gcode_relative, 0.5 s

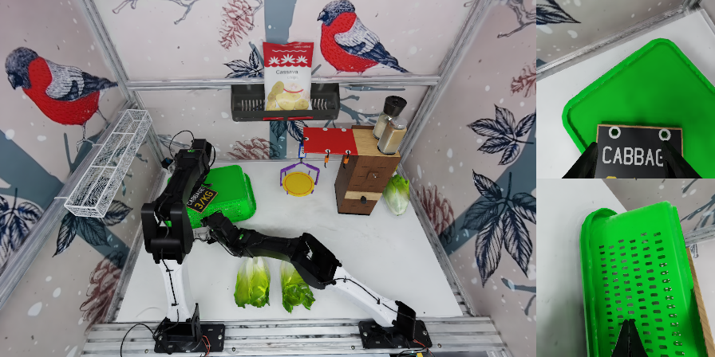R 381 319 49, 63 68 -38, 54 -3 84, 0. L 458 373 159, 24 51 -83, 90 -43 0, 56. Camera -130 67 884, 66 0 -75, -2 -100 -1

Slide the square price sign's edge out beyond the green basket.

T1 G91 G1 X2.2 Y-1.5 Z-0.7 A0.0 B0.1 C-0.1 S0.0
T2 G91 G1 X28.3 Y-11.8 Z-5.8 A0.4 B0.3 C-21.9 S40.1
